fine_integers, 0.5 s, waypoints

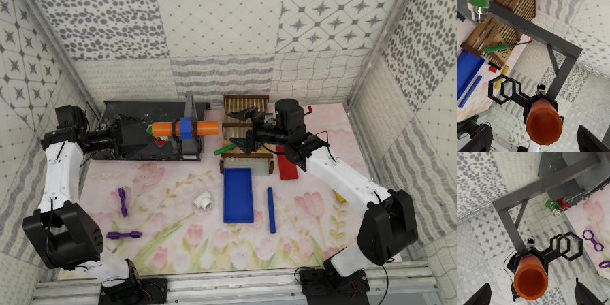R 379 -20 304, 47 84 -27, -46 -3 -89, 77. L 379 248 298, 42 -85 -31, 50 -6 86, 77. Camera -138 5 928, 57 -1 -82, -5 -100 -2
37868,-1953,30372,-16556,8048,-760,7660,37870,24846,29755,16950,8159,121,7687

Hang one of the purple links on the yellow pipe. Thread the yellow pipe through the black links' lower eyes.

32652,-15482,21630,-20524,4578,-7385,7616,32874,33308,17949,24741,7686,2598,5117
